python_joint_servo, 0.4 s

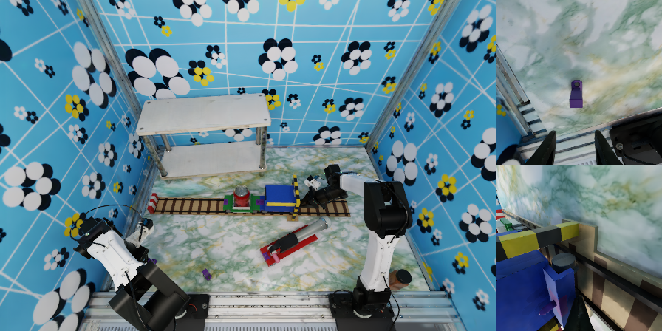R joints 3 121 76 -43 -48 7, 370 -156 34, -1 75 -66, -5 -66 -75, 0. L joints 53 67 50 -70 8 72, 128 436 109, 13 -4 -99, -34 -94 -1, 39. Camera -115 62 894, 64 1 -77, 0 -100 -1
right.servo_j([0.056, 2.106, 1.323, -0.747, -0.842, 0.119])
right.gripper.move(0.000)
left.servo_j([0.926, 1.176, 0.874, -1.218, 0.133, 1.263])
left.gripper.move(0.039)

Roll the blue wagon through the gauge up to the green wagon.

right.servo_j([0.085, 2.083, 1.321, -0.696, -0.862, 0.160])
